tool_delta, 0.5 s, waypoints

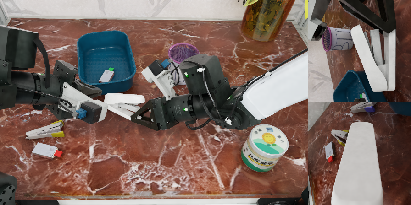R -25 484 369, -86 49 17, 46 58 67, 29. L -118 418 385, 68 56 48, -30 81 -51, 0. Camera 571, 2 76 65, 100 -2 0

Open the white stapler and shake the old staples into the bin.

R511492497503504498471 L501500502500501500500
